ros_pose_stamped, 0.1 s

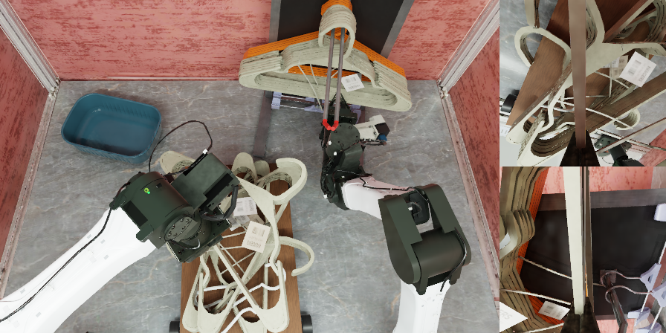R 563 -210 168, 99 -15 -3, -3 4 -100, 4. L 213 74 220, 11 -18 -98, 55 -81 22, 5. Camera 10 7 913, 45 -1 -89, -1 -100 1
right_pose: {position: {x: 0.5625, y: -0.2100, z: 0.1684}, orientation: {x: -0.459, y: 0.552, z: -0.519, w: 0.464}}
right_gripper: {position: 0.0044}
left_pose: {position: {x: 0.2131, y: 0.0740, z: 0.2200}, orientation: {x: 0.950, y: 0.294, z: 0.026, w: 0.105}}
left_gripper: {position: 0.0045}

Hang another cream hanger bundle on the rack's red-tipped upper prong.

right_pose: {position: {x: 0.5637, y: -0.2074, z: 0.1541}, orientation: {x: -0.465, y: 0.551, z: -0.512, w: 0.467}}
right_gripper: {position: 0.0446}
left_pose: {position: {x: 0.2163, y: 0.0643, z: 0.2567}, orientation: {x: 0.952, y: 0.231, z: 0.044, w: 0.194}}
left_gripper: {position: 0.0000}
